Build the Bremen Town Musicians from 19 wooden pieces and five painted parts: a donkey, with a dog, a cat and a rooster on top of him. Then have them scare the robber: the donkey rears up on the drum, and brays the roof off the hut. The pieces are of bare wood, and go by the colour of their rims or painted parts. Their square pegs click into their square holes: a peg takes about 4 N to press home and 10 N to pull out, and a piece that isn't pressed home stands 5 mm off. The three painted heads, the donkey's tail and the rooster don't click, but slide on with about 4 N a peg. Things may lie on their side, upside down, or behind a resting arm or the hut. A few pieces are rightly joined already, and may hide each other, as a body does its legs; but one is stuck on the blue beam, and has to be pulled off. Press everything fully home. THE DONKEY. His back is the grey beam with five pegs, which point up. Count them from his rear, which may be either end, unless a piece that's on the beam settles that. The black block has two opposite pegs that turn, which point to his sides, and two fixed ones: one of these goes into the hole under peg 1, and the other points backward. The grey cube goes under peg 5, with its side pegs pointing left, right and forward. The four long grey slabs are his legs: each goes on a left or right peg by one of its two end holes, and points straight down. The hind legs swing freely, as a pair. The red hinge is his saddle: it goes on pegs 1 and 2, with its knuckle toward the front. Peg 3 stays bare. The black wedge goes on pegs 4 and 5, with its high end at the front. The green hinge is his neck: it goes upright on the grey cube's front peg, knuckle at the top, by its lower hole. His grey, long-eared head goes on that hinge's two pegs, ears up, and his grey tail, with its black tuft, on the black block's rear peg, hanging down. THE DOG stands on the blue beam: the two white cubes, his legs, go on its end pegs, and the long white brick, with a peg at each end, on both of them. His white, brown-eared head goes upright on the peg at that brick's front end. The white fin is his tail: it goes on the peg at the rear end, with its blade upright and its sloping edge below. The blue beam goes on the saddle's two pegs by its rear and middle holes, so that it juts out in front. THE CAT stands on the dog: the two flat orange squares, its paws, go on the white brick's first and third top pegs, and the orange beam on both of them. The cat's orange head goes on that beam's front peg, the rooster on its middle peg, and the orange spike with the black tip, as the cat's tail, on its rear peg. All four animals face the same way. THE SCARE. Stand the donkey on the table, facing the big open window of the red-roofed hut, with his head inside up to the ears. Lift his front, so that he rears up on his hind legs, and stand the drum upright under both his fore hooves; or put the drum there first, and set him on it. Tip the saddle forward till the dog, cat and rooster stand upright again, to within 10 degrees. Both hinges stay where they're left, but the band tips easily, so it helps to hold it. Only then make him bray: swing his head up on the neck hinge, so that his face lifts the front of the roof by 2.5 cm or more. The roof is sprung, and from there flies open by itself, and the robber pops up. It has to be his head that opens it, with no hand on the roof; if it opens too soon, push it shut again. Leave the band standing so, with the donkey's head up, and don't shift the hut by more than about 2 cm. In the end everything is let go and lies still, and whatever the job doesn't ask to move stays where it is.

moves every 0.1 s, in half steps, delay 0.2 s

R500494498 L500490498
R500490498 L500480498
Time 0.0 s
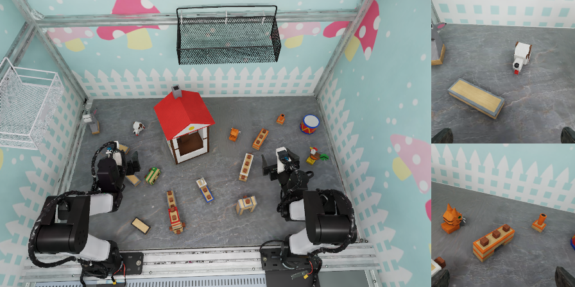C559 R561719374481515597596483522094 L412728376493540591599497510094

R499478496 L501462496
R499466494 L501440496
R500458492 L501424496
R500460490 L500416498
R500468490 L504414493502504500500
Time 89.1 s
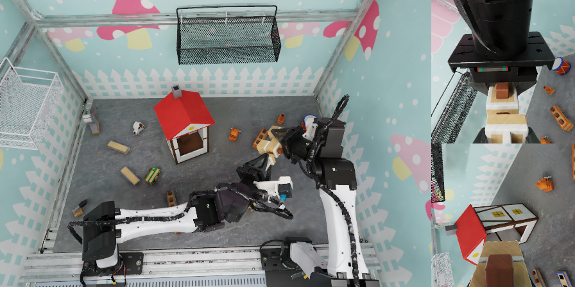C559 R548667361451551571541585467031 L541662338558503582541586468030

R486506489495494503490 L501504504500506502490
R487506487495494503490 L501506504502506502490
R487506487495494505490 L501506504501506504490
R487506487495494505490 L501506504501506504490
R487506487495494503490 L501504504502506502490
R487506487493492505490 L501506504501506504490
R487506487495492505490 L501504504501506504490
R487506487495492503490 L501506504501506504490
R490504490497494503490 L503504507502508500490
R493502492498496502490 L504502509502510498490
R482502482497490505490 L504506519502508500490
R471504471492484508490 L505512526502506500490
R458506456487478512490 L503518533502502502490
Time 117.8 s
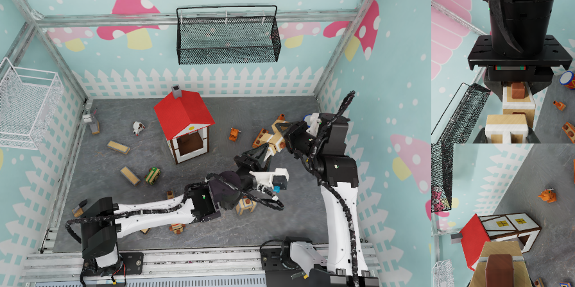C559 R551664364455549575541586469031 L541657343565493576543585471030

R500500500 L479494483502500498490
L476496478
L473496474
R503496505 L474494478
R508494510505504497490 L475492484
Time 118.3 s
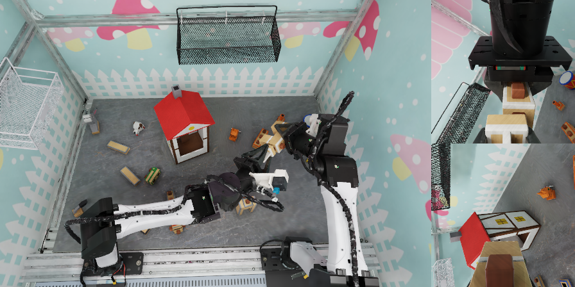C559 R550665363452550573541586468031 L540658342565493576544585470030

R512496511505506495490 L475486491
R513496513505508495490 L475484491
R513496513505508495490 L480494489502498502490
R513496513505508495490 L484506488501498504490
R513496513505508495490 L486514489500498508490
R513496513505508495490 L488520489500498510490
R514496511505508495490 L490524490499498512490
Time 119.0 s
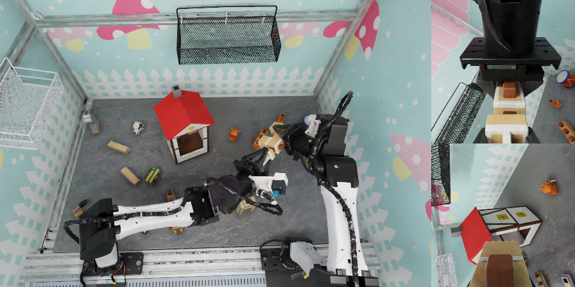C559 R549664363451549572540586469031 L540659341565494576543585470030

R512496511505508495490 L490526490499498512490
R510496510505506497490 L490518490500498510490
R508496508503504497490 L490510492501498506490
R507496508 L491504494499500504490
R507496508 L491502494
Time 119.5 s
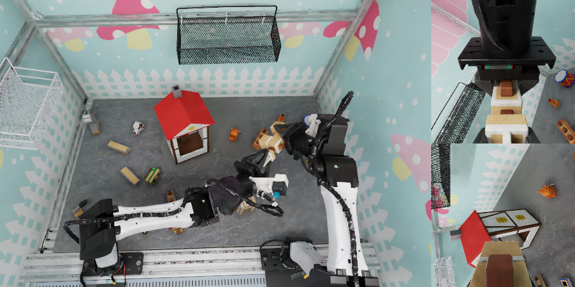C559 R550664363453549573541586469031 L541659340565495576542586470030

R507496508 L491502494
R507496508 L491502494
R507496506 L489500494
R507496506 L489500494
R505496505 L491500494
R505496505 L489498494
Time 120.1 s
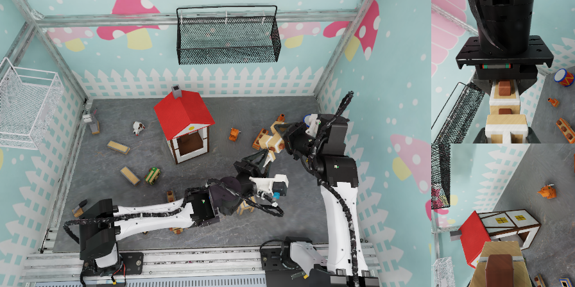C559 R550664363453550573541585468031 L541660340565496576541586469030

R505496505 L489498494
R505496505 L491498494
R505496505 L489498494
R505496505 L489498494
R503496505 L489498494
R503496505 L489498494
R503498505 L489498494
R501498504 L489498494
R501498504 L489498494
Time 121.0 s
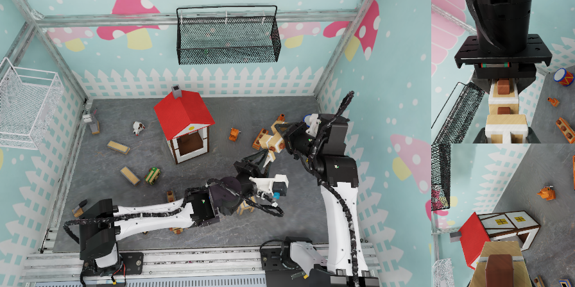C559 R551664364454550574541585468031 L541660340565496576541586469030

R501498504 L491498494
R501498504 L491496494
R501498504 L493494496
R501498504 L494496499
L494498499
L494498499
L494498499
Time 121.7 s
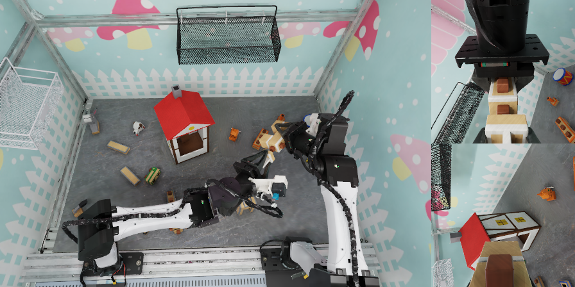C559 R551664364454550574541585468031 L540660340565497576540586469030

L494498499
L494498499
L494498499
L496496499
hold
hold
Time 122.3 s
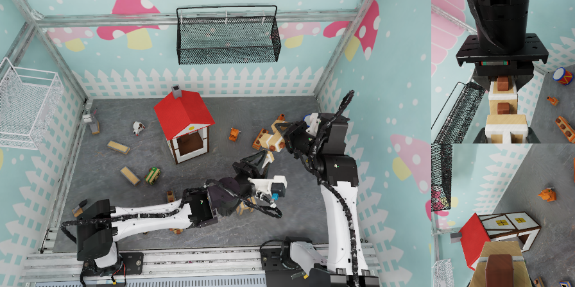C559 R551664364454549574542585469031 L540660340565497576540586469030

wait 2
L500500508500498500490
L503500515
L503500515500496500490
L504498517
L509498516500496500490
L515496518
L518496518500500498490
L517500514
L518512512500498502490
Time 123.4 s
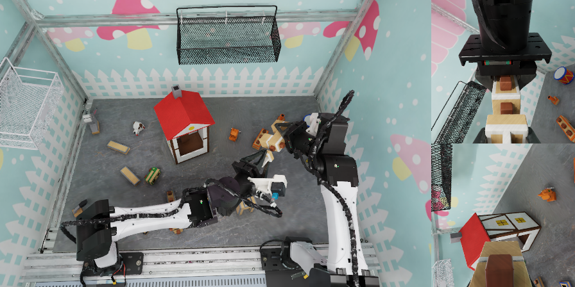C559 R551664364454549574542585469031 L539659340565496576541586469030

L518514510
L518514510
L518514512
L515512514
L515512514
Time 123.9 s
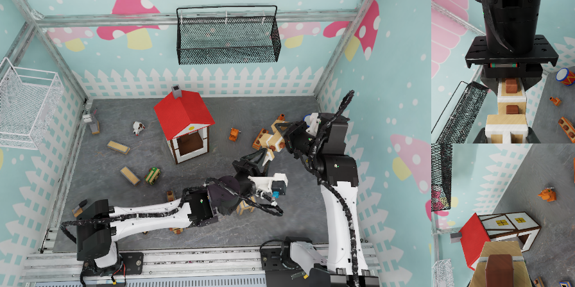C559 R551664364454549574542585469031 L539658340564496576542586470030

L516512512
L516512512
L516512512
L516512512
L516512512
L514512509
L509508506
L503502505
L499496504
L499496504
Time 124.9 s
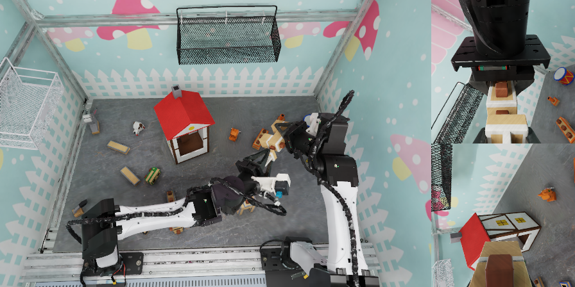C559 R551664364454549574542585469031 L542660341564497577540586469030

L499496504
L499496504
L499496504
L499496504
L499498504
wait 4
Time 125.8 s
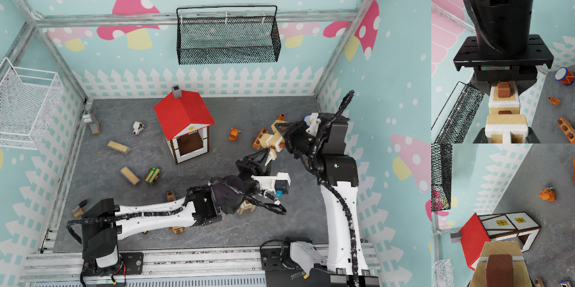C559 R551664364454549574542585469031 L541659341564497577541586470030

L500494502501496496490
L499490506499492494490
L499490506499494494490
L500490502501496494490
L499496504501498496490
L503502507500500500490
L503502507
L503498507
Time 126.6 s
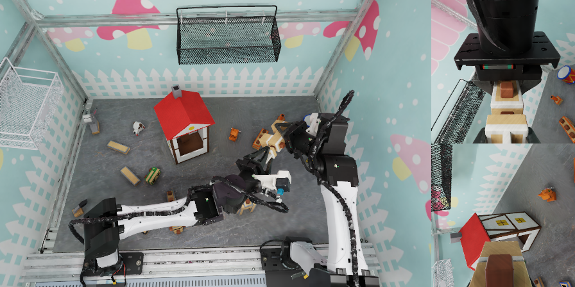C559 R551664364454549574542585469031 L542659343562496579542586471030

L502498502
L502500498
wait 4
R497500497 L503500505500508498490
R493502494498496502490 L504502511502514498490
R485502486497492503490 L505504515502512498490
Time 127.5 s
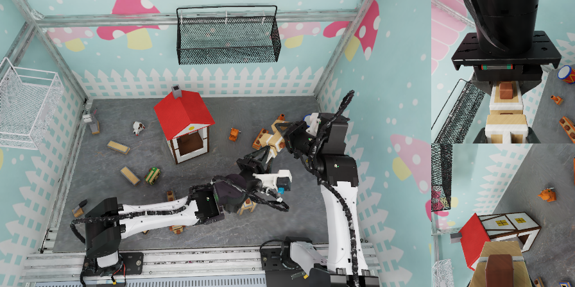C559 R551664364455549574542585469031 L542659343562496579542586471030

R476504478494488507490 L504508519502508498490
R464506468492482508490 L501512523
R454508457487476512490 L502516529500500500490
R450510450487472513490 L499520531
R443510442484468515490 L497522532499496504490
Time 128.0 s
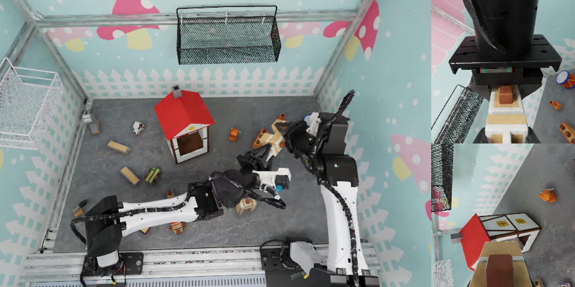C559 R551664364455549575542585469031 L543659345566495575541586469030

R443510442484470515490 L497522530
R443510442484470517490 L496520530
R443510442484470517490 L496520530
R443510442484470517490 L496520530
R455510455487476513490 L497516522
R463508463490482510490 L498514518500498502490
R470508471490486508490 L499510514
R471508471490486508490 L499510514
R477506476492488507490 L499508512500500502490
R480506481492490507490 L500508510
R485504484495492505490 L500506508
R490504490495494503490 L501504506500500500490
R493504492497498503490 L502502502
R497502497498500502490 L500500500500502500490
R498502498
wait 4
R498502498
hold
R498502498
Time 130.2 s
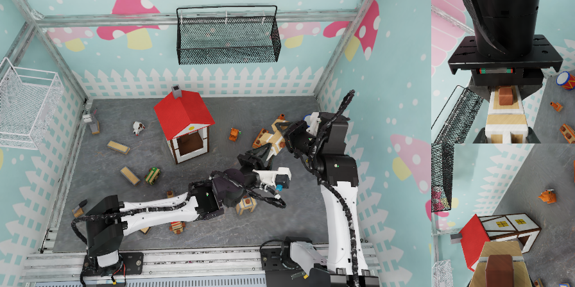C559 R551664365455549575542585469031 L543659345566495575541586469030

R497502497
R497502497
R497502497
R497502497
R497502497
R497502497
R497502497
R497502497
R497502497
R497502497
R497502497
R497502497
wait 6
L500502500500500500518
L500502500500500500518
L500502500500500500516
R505496503
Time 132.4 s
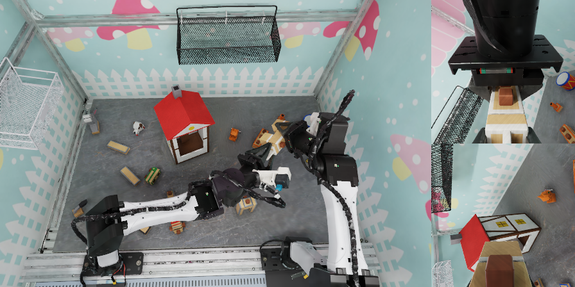C559 R550664364454550573542585468031 L544659345567495574541586469046

R509494506505504497490
R508494508505504497490
R509494506505504497490 L491500494
R509494506505504497490 L485500486
R509494506505504497490 L473498474
R508494508504504499490 L459486462
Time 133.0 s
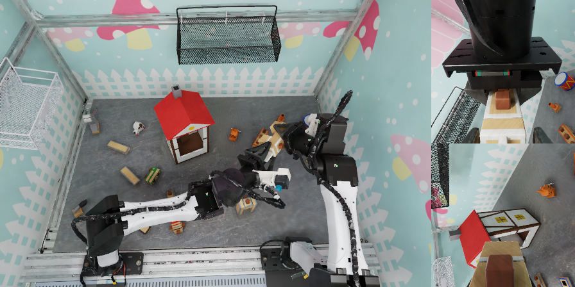C559 R550665363453550572541585468031 L544661345567496574540586468047

R508492508506504499490 L450484448503496495500
R508492510506504499490 L446480437503498495500
R508492510506504499490 L444492449493494492500
R508492510506504499490 L440500466484490490500
R508492510506504499490 L445518490470482487500
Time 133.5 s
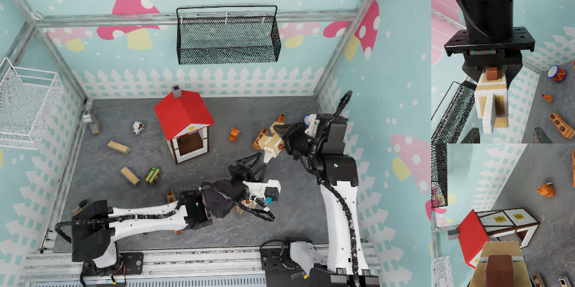C559 R550665363453551572542585467031 L536665337568498573538587467047

R508492510506504499490 L452542506457480491500
R508492508504504499490 L460562514450478493500
R507496506 L460578514448478495500
R503500503 L458578513446476494505
R503500503 L456574513446476492505
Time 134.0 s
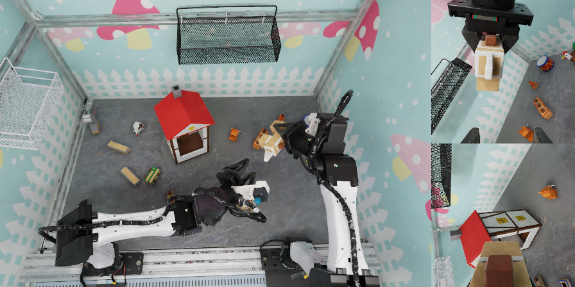C559 R550664364453549573542585469031 L528672336561512578546575452047

R505500503 L454572513448472493500
R505500503 L452566514448470493500
R506500501 L453560508451470491500
R506500501 L456556507451468491500
R505500503 L458556503453468492505
